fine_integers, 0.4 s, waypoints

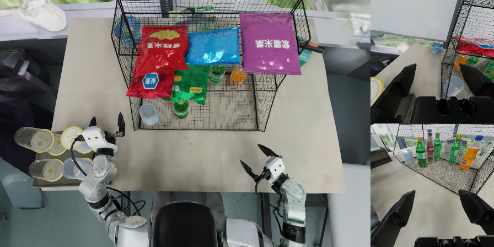R 214 -229 116, 74 58 -34, 62 -79 -1, 81. L 333 242 219, 98 8 -17, 10 -99 12, 81. Camera 136 -3 843, 26 0 -96, -3 -100 -1
21419,-22942,11613,-21781,-7440,-15180,8126,33288,24189,21886,23723,2454,20011,8141

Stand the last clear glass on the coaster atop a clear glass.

21428,-22945,11623,-21783,-7436,-15173,8176,33092,11927,11376,27359,1278,16435,8172
